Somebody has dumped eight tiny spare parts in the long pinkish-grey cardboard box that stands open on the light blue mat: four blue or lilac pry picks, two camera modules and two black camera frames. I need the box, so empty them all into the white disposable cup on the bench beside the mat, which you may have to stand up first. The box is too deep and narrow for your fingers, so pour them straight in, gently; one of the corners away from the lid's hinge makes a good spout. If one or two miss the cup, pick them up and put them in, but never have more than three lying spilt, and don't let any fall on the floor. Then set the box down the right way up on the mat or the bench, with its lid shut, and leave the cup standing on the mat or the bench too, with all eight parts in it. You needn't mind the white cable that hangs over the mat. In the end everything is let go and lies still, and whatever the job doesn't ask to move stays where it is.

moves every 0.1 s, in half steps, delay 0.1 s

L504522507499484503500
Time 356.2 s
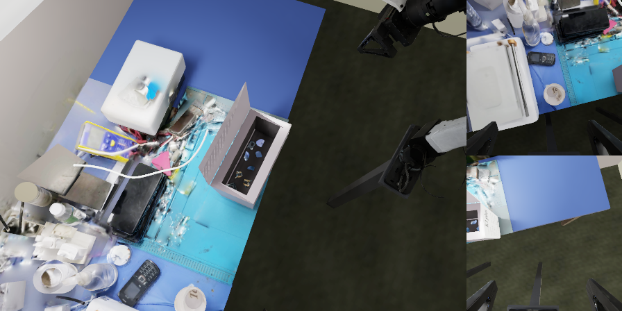C573 R576644359460589524555502583095 L473644215461588526556500583095

L509544513500470504500
L512560519500456509500
L504552516504446516500
L494544514505438522500
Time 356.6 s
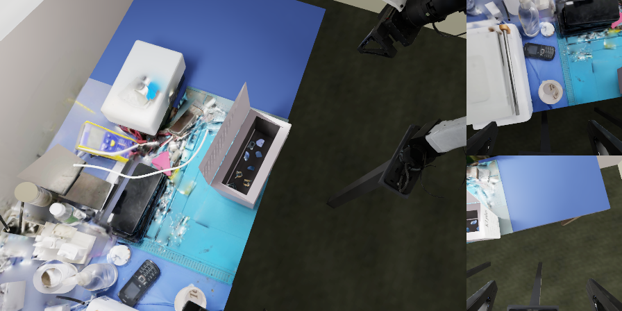C573 R576644359460589524555502583095 L477654218462590520548501588095

L487542514506434524500
L485542514505432522500
L486544512506432524500
L488546511506432524500
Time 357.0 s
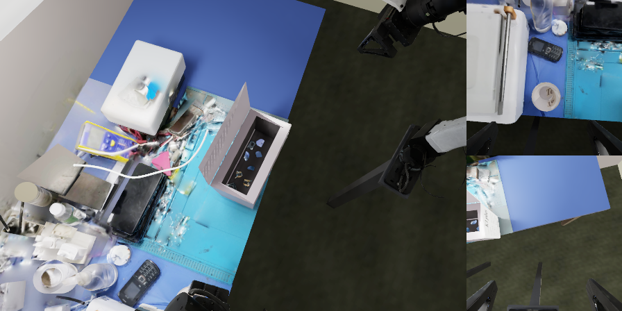C573 R576644359460589524555502583095 L479664222453588509526504597095

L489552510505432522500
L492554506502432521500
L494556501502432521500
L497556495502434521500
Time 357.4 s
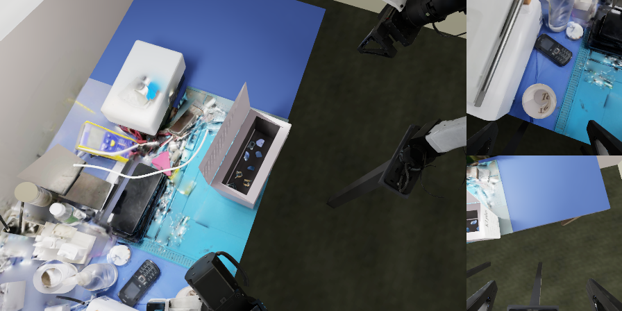C573 R576644359460589524555502583095 L481674226447585495499505600095

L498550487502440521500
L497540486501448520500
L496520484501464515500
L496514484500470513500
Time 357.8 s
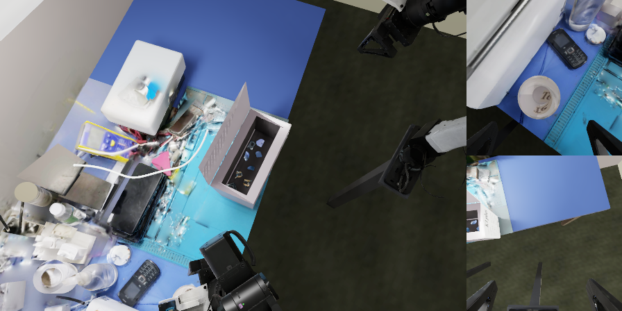C573 R576644359460589524555502583095 L482683227446582482474504597095

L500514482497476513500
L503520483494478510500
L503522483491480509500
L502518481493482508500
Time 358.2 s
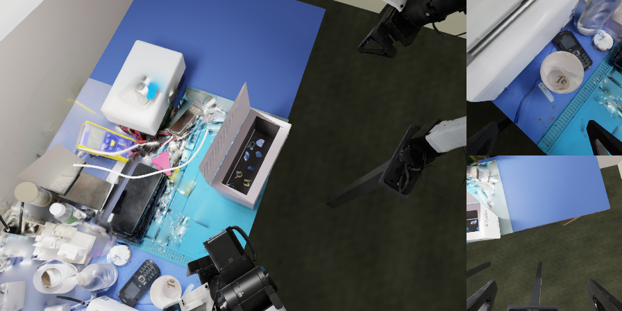C573 R576644359460589524555502583095 L482686227446581479464500593095

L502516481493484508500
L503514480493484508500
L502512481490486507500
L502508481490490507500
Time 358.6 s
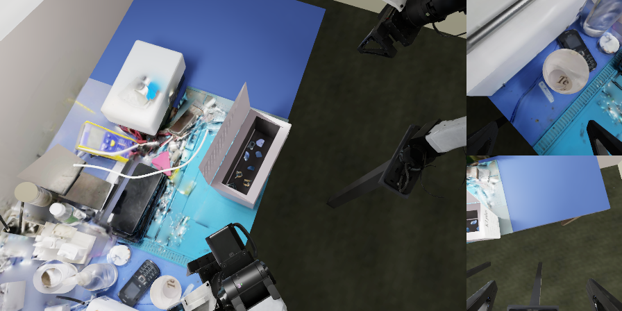C573 R576644359460589524555502583095 L483689227446580476457498590095

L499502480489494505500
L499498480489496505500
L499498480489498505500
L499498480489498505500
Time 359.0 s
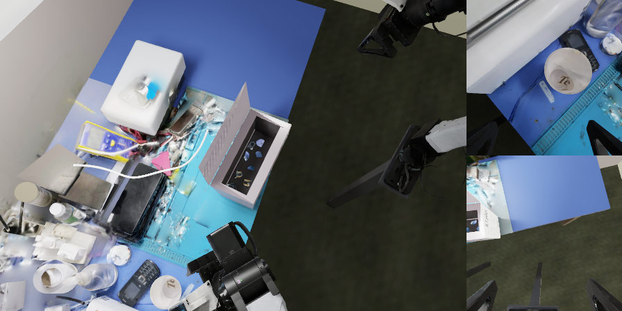C573 R576644359460589524555502583095 L483690227446580475455498589095

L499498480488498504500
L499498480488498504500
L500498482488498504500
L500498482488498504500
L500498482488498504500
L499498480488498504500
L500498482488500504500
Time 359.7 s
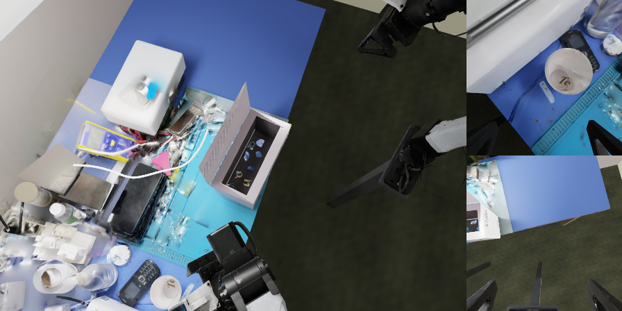C573 R576644359460589524555502583095 L483690227446580474454497589095

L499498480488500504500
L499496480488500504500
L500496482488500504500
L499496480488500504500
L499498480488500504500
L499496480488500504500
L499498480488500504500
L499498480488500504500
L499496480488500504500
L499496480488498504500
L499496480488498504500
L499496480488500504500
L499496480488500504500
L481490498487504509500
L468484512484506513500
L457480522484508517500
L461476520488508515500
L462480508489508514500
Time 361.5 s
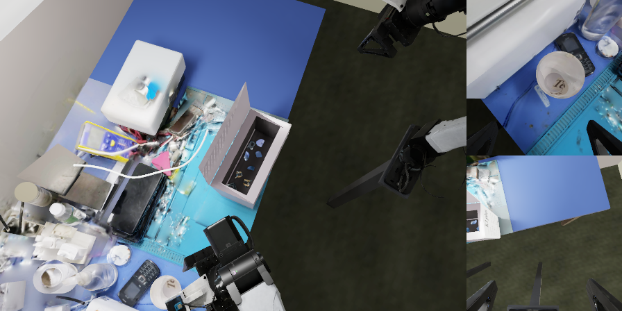C573 R576644359460589524555502583095 L480690230443578473456499590095

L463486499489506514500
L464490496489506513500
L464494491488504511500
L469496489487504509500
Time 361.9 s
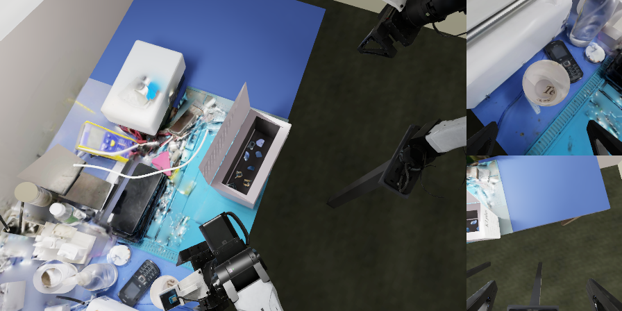C573 R576644359460589524555502583095 L476689232439575475460497591095

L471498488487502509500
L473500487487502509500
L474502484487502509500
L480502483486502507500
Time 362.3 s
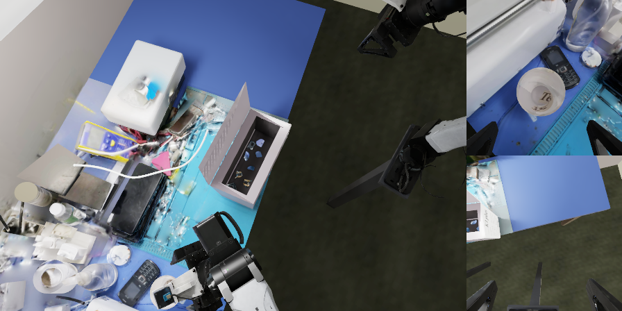C573 R576644359460589524555502583095 L472689233437573476461497592095

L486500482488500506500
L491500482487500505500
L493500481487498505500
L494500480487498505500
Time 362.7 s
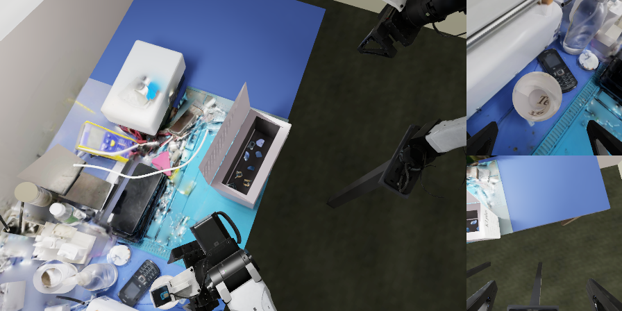C573 R576644359460589524555502583095 L471689233435572476462497593095

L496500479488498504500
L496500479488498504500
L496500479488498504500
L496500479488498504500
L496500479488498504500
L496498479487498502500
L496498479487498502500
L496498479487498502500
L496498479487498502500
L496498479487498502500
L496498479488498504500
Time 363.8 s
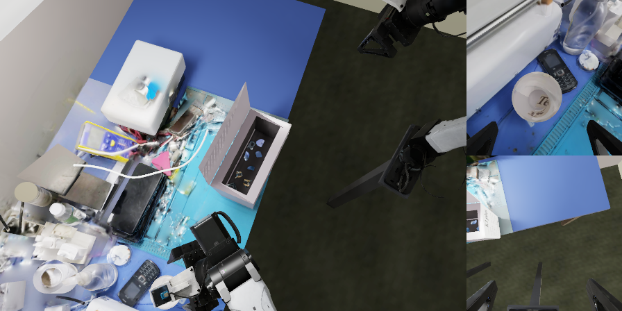C573 R576644359460589524555502583095 L471690233435572476462497593095

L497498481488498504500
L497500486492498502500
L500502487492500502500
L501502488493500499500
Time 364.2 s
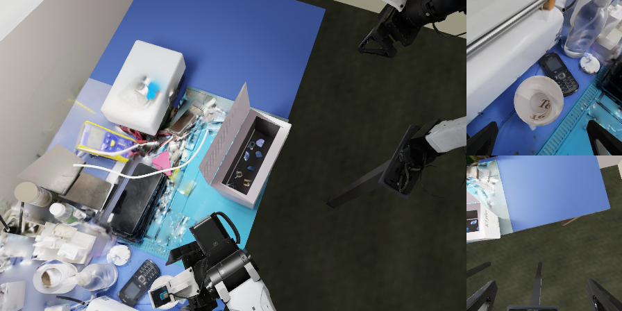C573 R576644359460589524555502583095 L470689232434571474462498592095

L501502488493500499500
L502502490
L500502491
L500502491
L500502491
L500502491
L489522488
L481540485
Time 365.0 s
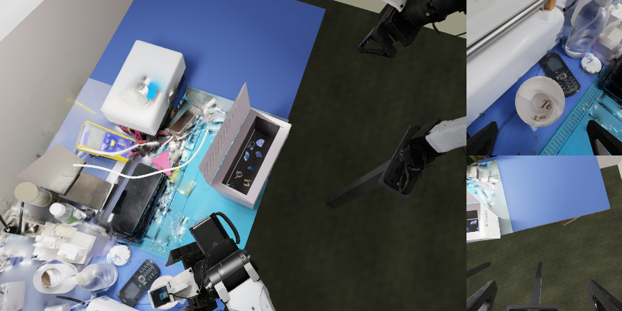C573 R576644359460589524555502583095 L470689232434571473462500593095

L482540487
L478536496
L475526504505502504500
L474526502505502504500
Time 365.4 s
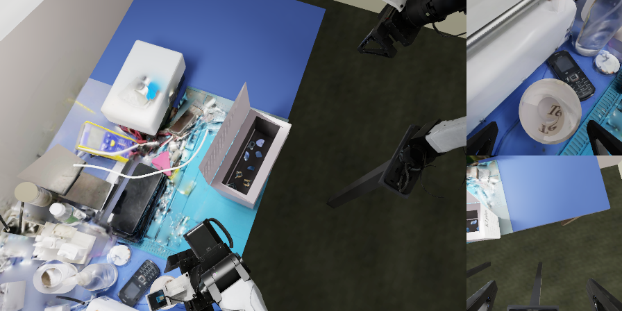C573 R576644359460589524555502583095 L468696228436570470461504592095

L482520505
L486516507504502503500
L486514507505502502500
L486516503
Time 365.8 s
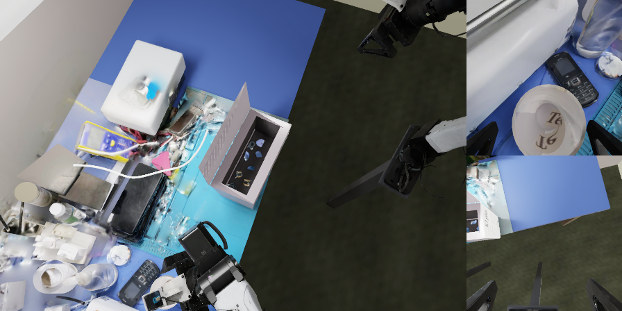C573 R576644359460589524555502583095 L465699228435570470461504592095

L487518502
L488520504
L489520505
L492516506
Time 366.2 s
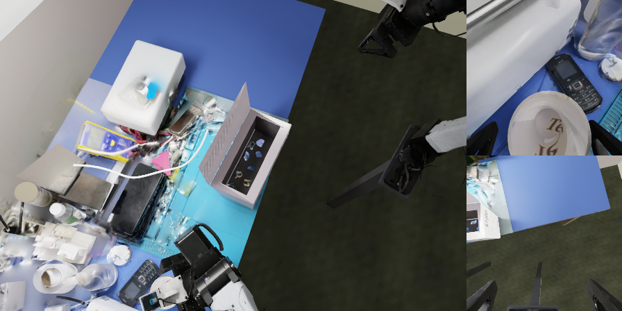C573 R576644359460589524555502583095 L463701227435569470461504592095

L495510507
L498506510
L500506509
L502506508
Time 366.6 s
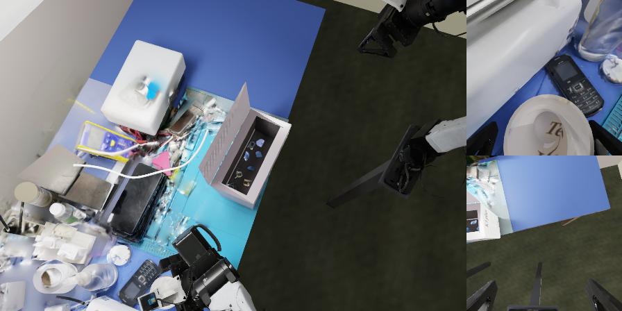C573 R576644359460589524555502583095 L462702227434569470461503592095

L501508506
L501508506
L501508506
L503506505
L503506505
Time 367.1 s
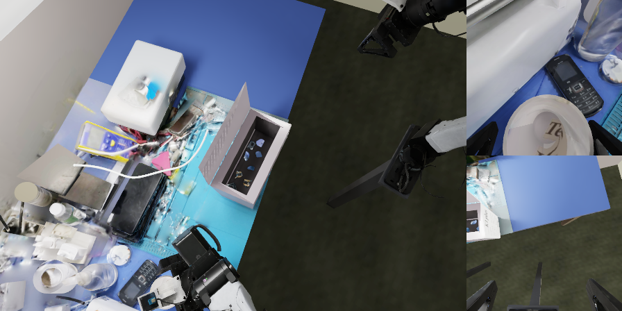C573 R576644359460589524555502583095 L462702227434569470461503592095

L503506505
L502506508
L502504508
L503504505
L503504505
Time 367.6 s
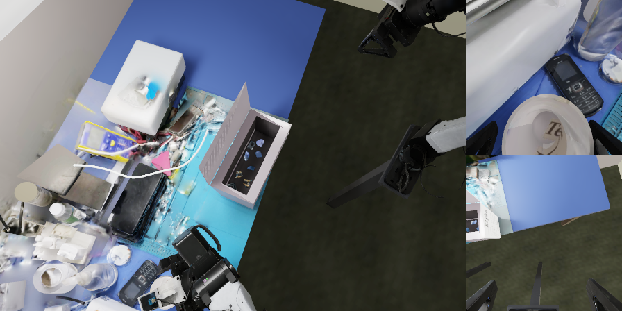C573 R576644359460589524555502583095 L462702227434569471461503592095

L503504505
L503504505
L503504505
L503504505
L502504504
L502502504
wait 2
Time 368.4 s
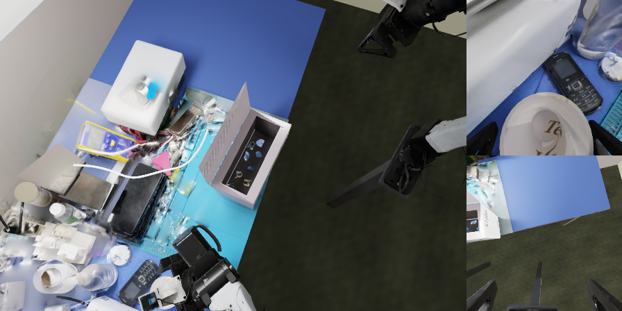C573 R576644359460589524555502583095 L462703227435570471462502592095

L501500502501500502495
L501500502501500502495
L501500502501500502494
L499498503501500502494
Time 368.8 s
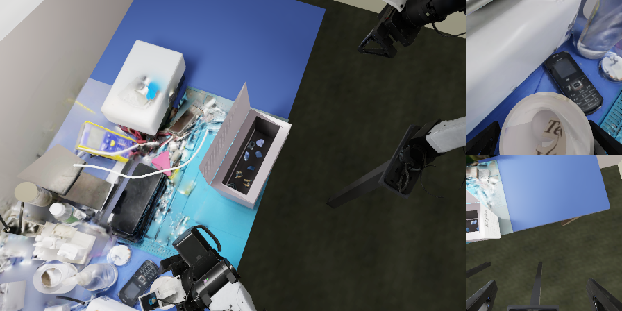C573 R576644359460589524555502583095 L462703227435570472462502592090

L499498503501500502494
L501498502500500500494
L500498500500500500494
L501498502500500500494
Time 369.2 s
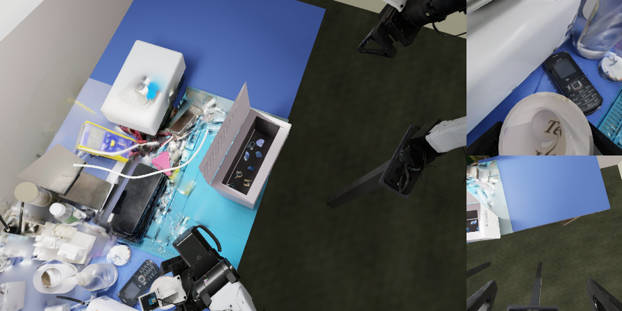C573 R576644359460589524555502583095 L462703227435570472462502592081

L501498502500500500494
L501498502500500500494
L500498500500500500494
L500498500500500500494
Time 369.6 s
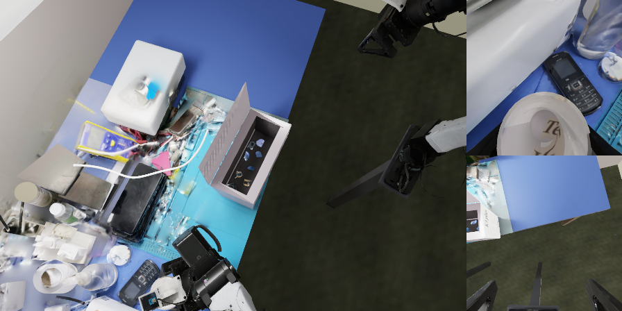C573 R576644359460589524555502583095 L462703227435570472462502592073

L501498502500500500494
L501498502500500500494
L501498502500500500495
L500498500500500500495
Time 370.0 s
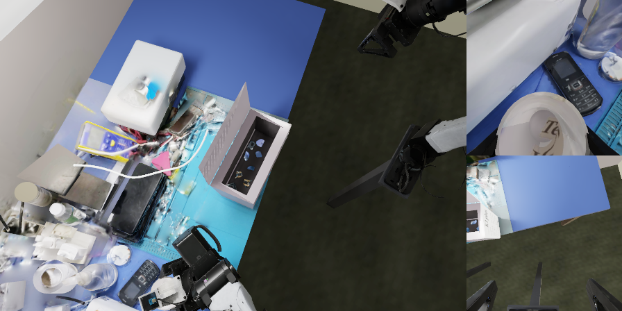C573 R576644359460589524555502583095 L462703227435570472462502592071

L500486500500500500507
L501474502
L502462504
L499450507501502502500
L498448523505510504500
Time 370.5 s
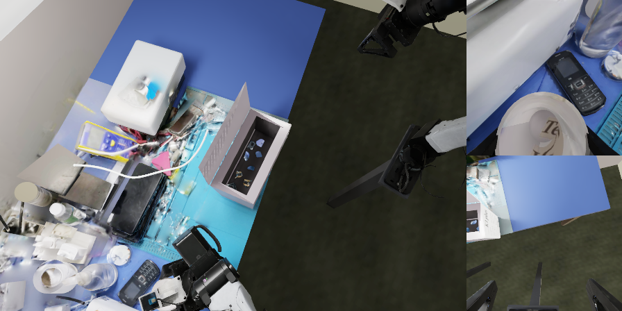C573 R576644359460589524555502583095 L463702227436571470462504592071

L500448536505518504500
L505456558505530504500
L508462577505540504500
L507466593506548504500
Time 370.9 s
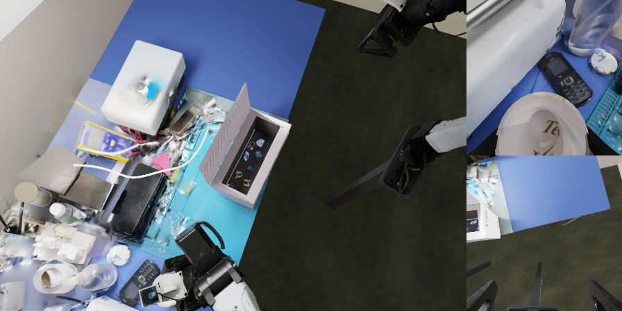C573 R576644359460589524555502583095 L464699231434571475470505595071

L506464600509552504500
L505466605509556504500
L507466609510558506500
L507466611510558506500
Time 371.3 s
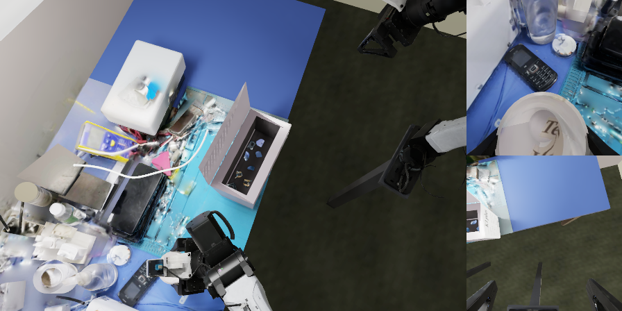C573 R576644359460589524555502583095 L467699244431572492495506600071

L508470613510558506500
L509474614510558506500
L508478613510558506500
L504480590510544506500
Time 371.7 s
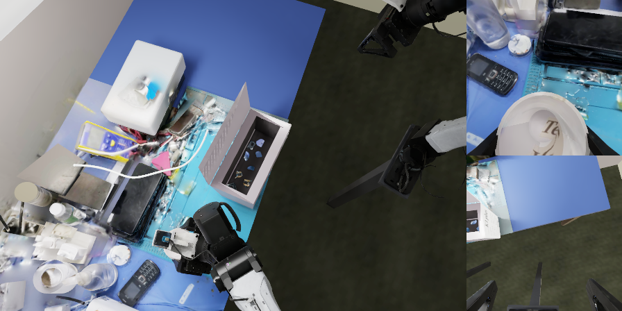C573 R576644359460589524555502583095 L470698257432573512522505597071

L501480585510540506500
L501478580512536505500
L500478579512532505500
L501486567512526505500
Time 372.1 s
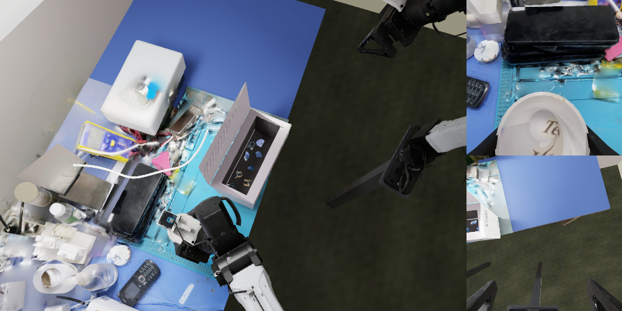C573 R576644359460589524555502583095 L471700265436573523539505592071

L497490555512518505500
L496492545513514507500
L494494537512510505500
L494494532512508505500
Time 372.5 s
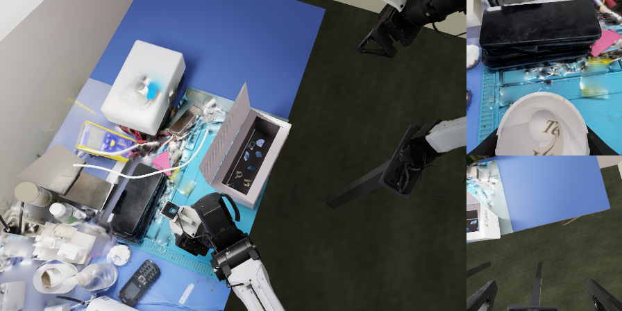C573 R576644359460589524555502583095 L472702270438573529546504589071

L498500526509506504500
L498506521507504505500
L499506516507504505500
L500506513506504504500
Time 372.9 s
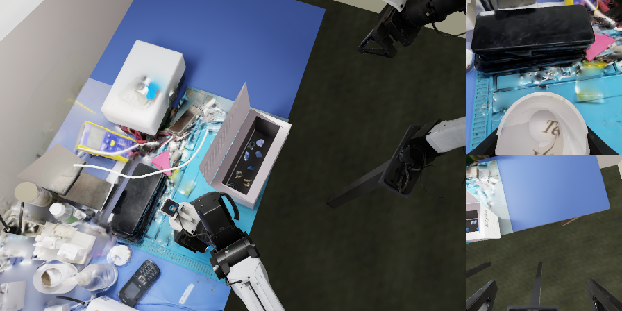C573 R576644359460589524555502583095 L471702272438572532547502588071

L501504511
L502504508
L504506507
L504506507
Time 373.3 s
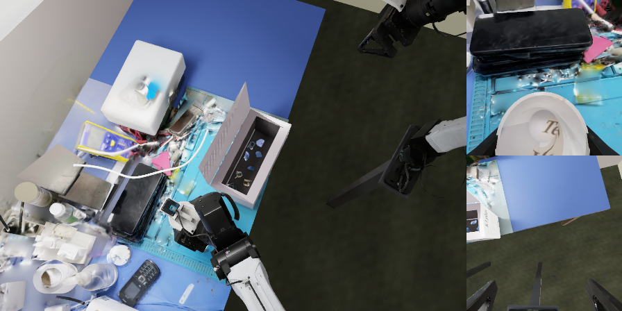C573 R576644359460589524555502583095 L471702272437571533548502588071

L504504507
L504506507
L504506507
L504506507
L504504507
L504504507
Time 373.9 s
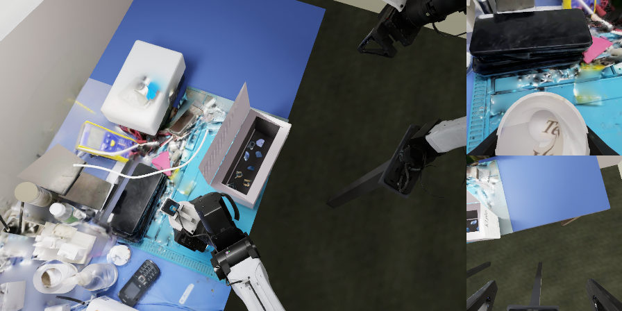C573 R576644359460589524555502583095 L471702273437570533548501588071

L504506507
L504506507
L503504505
L505504504
